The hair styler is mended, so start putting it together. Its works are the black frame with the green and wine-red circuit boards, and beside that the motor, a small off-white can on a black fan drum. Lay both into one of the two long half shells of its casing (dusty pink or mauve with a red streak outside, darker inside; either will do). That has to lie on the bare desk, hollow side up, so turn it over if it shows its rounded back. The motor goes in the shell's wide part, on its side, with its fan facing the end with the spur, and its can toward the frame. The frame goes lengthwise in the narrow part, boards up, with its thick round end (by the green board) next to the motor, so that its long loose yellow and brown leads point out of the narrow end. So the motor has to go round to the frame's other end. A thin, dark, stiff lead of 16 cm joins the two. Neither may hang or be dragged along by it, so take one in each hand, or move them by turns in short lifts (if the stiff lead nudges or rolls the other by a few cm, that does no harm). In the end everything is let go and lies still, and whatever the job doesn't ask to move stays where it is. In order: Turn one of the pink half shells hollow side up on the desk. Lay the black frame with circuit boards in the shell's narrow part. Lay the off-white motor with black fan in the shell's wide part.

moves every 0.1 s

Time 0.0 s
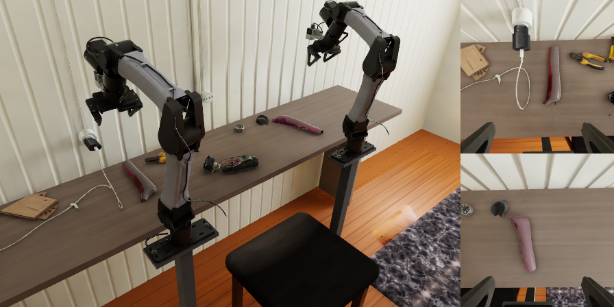C533 R586633624472590534580502560092 L411631488473588540581498559092

R497508500499499499500 L509504504502502498500
R493516501498498498500 L518508508503504496500
R486535502496495496500 L539516517508509492500
R479548503495492495500 L557517526514512489500
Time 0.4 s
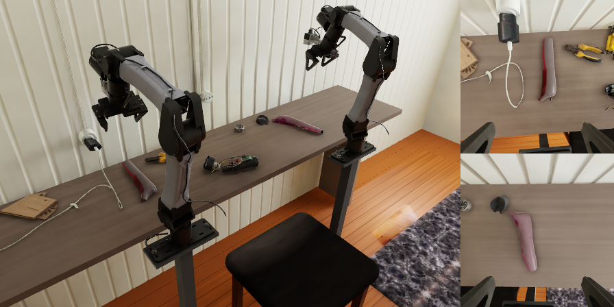C533 R584640623474592529578503562092 L417637490481590539584494554092

R474557505495491495488 L569517531518514487488
R473558509496491494488 L571514535521514485488
R472557511497490494493 L570515538521513484493
R471557512498490494500 L569515540521512482500
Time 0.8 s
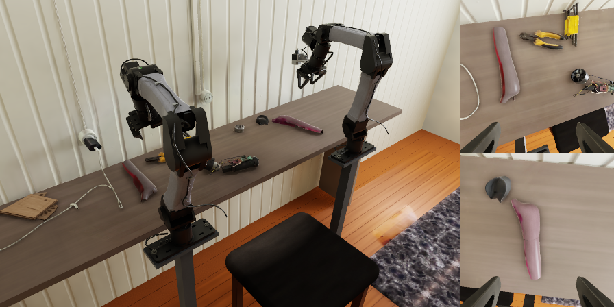C533 R577660623478596518572504569080 L440648498502586551589475537080

R472558511498490494500 L569513540521512481500
R472558510498490494500 L568511541522512481500
R474554509499490494500 L566508541522512481500
R475551508499491494500 L565506541522512481500
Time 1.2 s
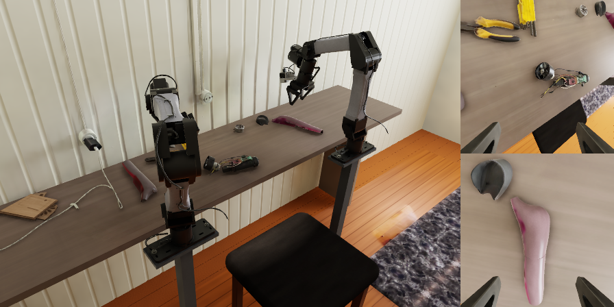C533 R569679625484598510565503576080 L462659507525578558588457520080

R482534506500493496500 L549496535520508484500
R489521505501495498500 L535488529518505487500
R495508503501497499500 L518479522515502491500
R498504500 L511480516512502494500
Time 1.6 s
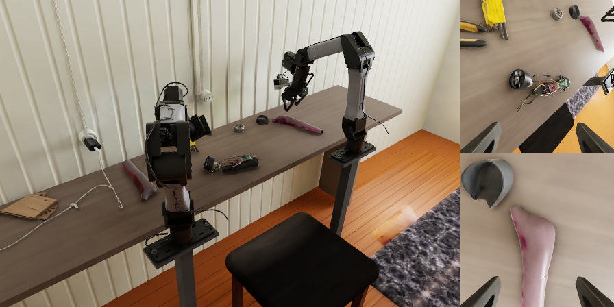C533 R565686627484598510562502578080 L471662513535569564584447511080

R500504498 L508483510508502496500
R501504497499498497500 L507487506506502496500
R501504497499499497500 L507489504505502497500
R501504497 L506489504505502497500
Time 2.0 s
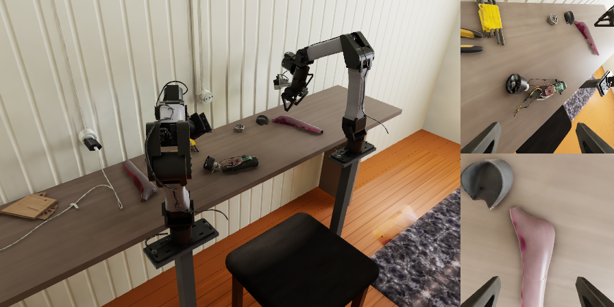C533 R565686627485598510562501579080 L472660515536566566583445509080

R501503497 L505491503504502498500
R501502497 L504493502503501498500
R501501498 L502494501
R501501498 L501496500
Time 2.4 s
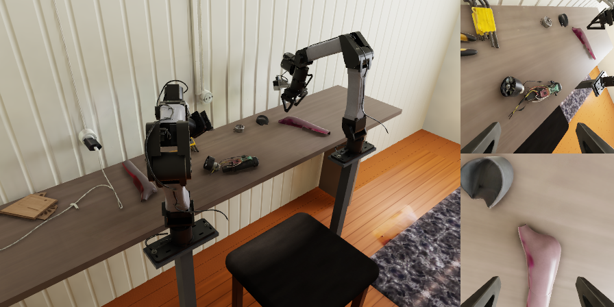C533 R565687626486598510561501579080 L473659516538564567582444507080

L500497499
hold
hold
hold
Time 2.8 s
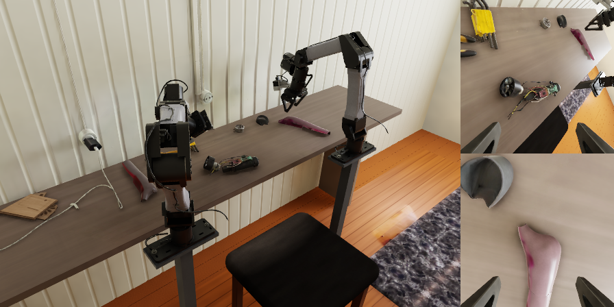C533 R565687626486599510561501579080 L473658515538563567582443506080

hold
R506503498
R511506496
R518511494500499501500
R521511495
R514510502503500504500
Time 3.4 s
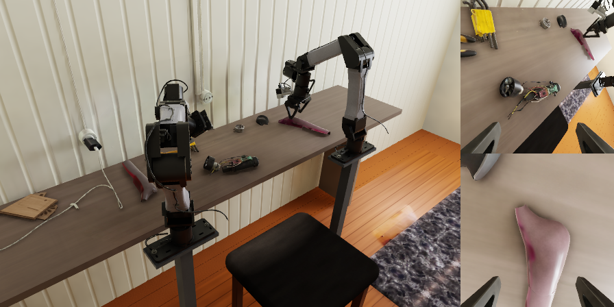C533 R571694622491600504560502580080 L473658515538563567582443506080

R503508509506500505500
R495513513506500506500
R493519513505500505500
R494520511504501504500
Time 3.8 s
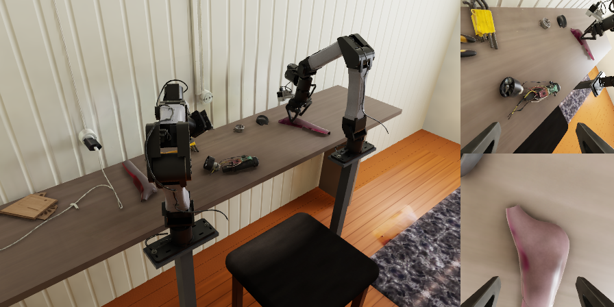C533 R571699623489599507560501580080 L473658515538563567582443506080

R495520510503501503500
R496512508503501503500
R496505508503501503500
R498501507502501503500
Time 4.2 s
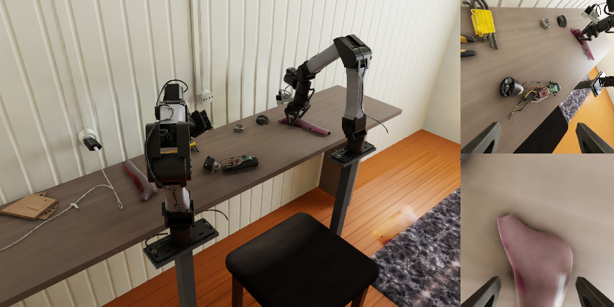C533 R570702624488599508560500580080 L473658515538563567582443506080

R499501505501501503500
R500501504
R500501503
R500501502
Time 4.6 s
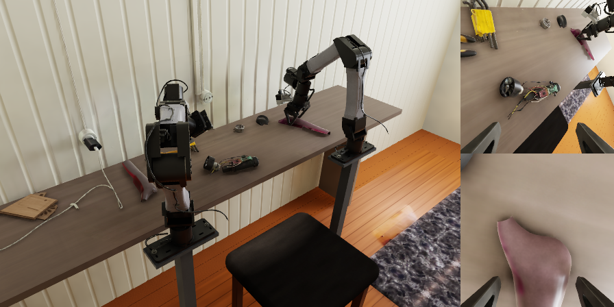C533 R569702625487599509560500580080 L473658515538563567582443506080

hold
hold
hold
hold
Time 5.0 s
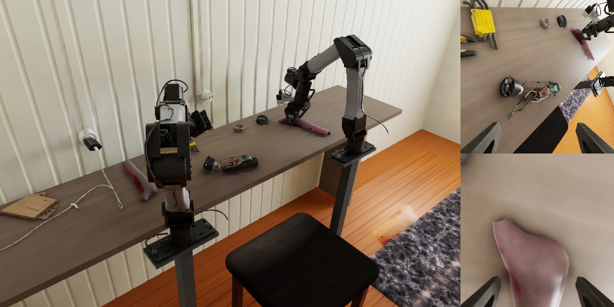C533 R570703625486599510560500580080 L473658515538563567582443506080

hold
hold
hold
hold
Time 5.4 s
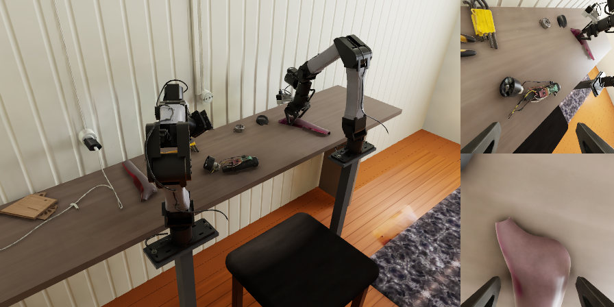C533 R569703625486599509560501580080 L473658515538563567582443506080

hold
R500500500501500499460
R500500500500500499460
R500500500500500499460
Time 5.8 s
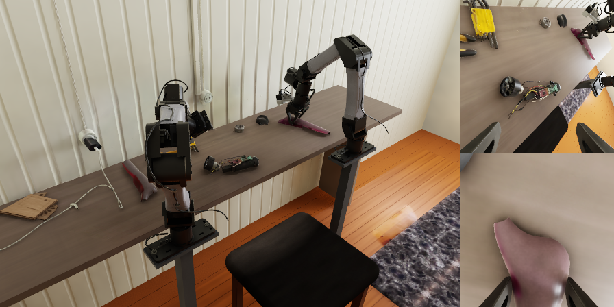C533 R569703625486599509560501580055 L473658515538563567582443506080

R500500500500500499460
R500500501500500499460
R500500500500500499460
R500500501
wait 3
R501492500
R502486499
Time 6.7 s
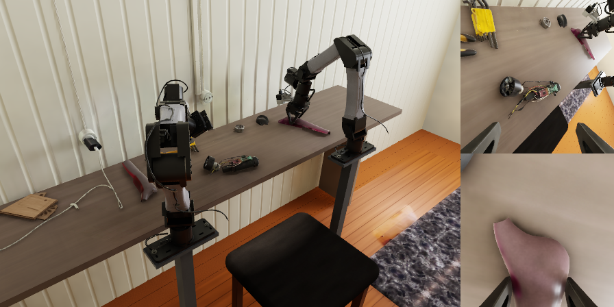C533 R569702625486599509560501580054 L473658515538563567582443506080

R505469495
R508453491
R500442481495502505490
R491439473489503510490
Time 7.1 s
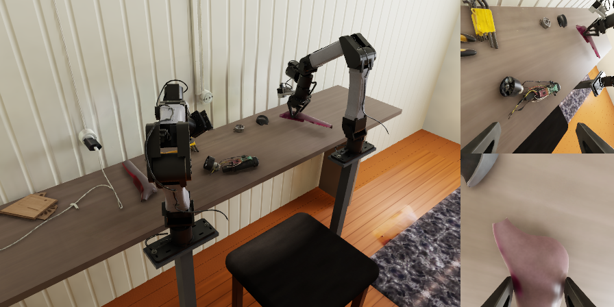C533 R569692624485599508560503580052 L473658515538563567582443506080

R475451460478506516490 L507500505500499498500
R464463448468507521490 L514500509499497495500
R455469441462509526490 L529500519498494488500
R448471439460509529490 L539499529498491482500
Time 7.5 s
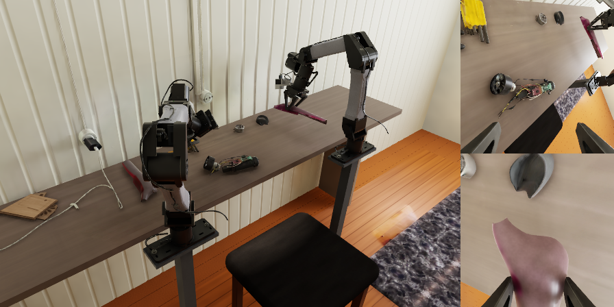C533 R560682614467593487561532572052 L480658516542563565578439509080

R445472440459510531490 L546499538498487478500
R442470442459510533490 L548498542499484475500
R442469443460511535490 L548497544502481473500
R441468446462512537490 L547496545503479472500
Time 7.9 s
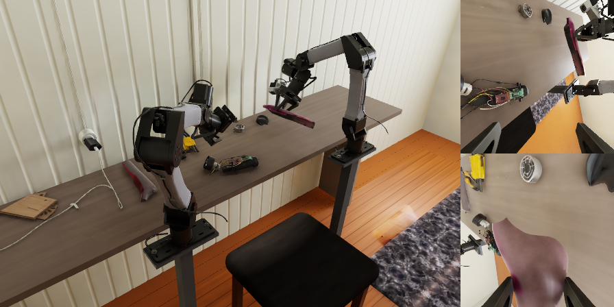C533 R546679598442572461555569547052 L497659526549556567562424518080

R440461450465512541490 L546496545505477471500
R438450456469513545490 L546497545506476471500
R437441462473513548490 L545496544509475471500
R436437465476513550490 L544494544511475470500
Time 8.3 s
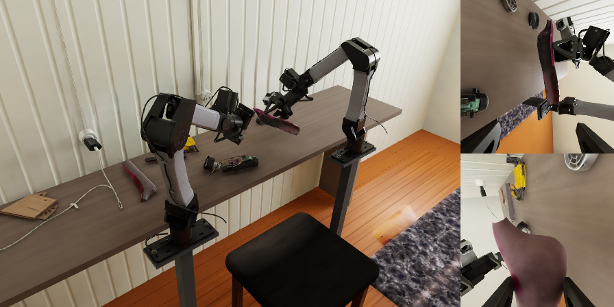C533 R532678586421544456540590518052 L515661537547544576539412526080

R445439467479511547490 L534491539511477474500
R454441465481509544490 L525486534512479477500
R466448468484506538490 L511478526512484483500
R477452473487504532490 L504475520511489487500
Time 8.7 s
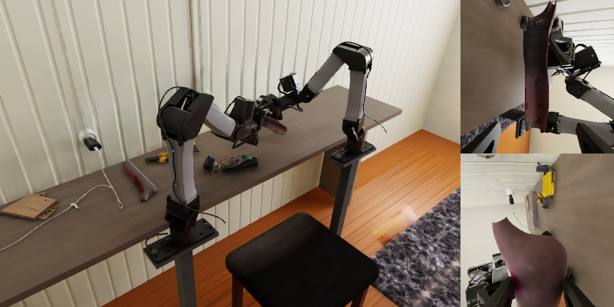C533 R522674581412522458523597505051 L524662544541533585520406527080

R486454480491504527490 L499480513508492491500
R492455488495503522490 L499488510506495494500
R496461496499503517490 L500493508505496497500
R499470500501502513490 L501495506504497498500
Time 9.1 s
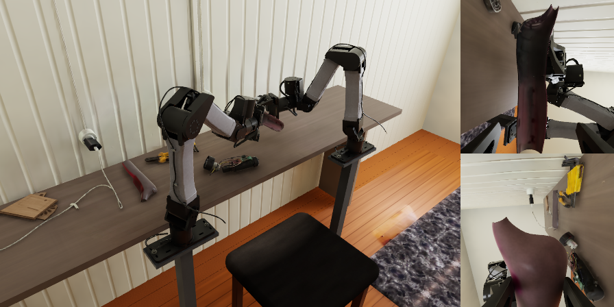C533 R519667577409507459508600497051 L523659546538527588515404523080

R500480499501501509490 L501497505503498498500
R501485497501501507490 L502497503
R502488497502500506490 L502498501
R502491497502500505490 L501499500
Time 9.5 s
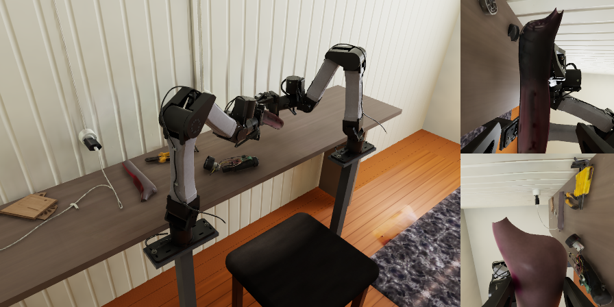C533 R519665577408503460504600497051 L523658547537524590513403521080

R501492498502500504490
R500494498
R500497499 L500502500
L500502500
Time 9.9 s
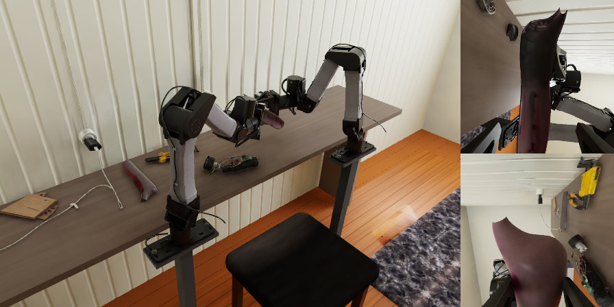C533 R519663576408500460501600498051 L523658547537524590512403521080

L500502500
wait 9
L500502499
L502503505500501501500
L504505510
